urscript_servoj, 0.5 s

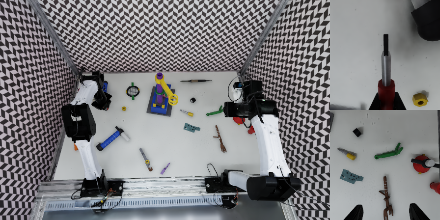R joints -4 73 79 -68 -3 -4, 298 -317 246, 47 0 -88, 1 -100 0, 59. L joints 4 127 107 -70 1 -57, 427 330 58, -2 -1 -100, 87 -50 -1, 15. Camera -92 19 943, 49 -3 -87, -3 -100 2
servoj([-0.0748, 1.2751, 1.3830, -1.1798, -0.0509, -0.0769]) # right
rq_move(95) # right
servoj([0.0722, 2.2223, 1.8710, -1.2304, 0.0115, -0.9915]) # left
rq_move(214) # left

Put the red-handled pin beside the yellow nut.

servoj([-0.0857, 2.1238, 1.7284, -1.1593, -0.0055, -1.0811]) # left
rq_move(255) # left
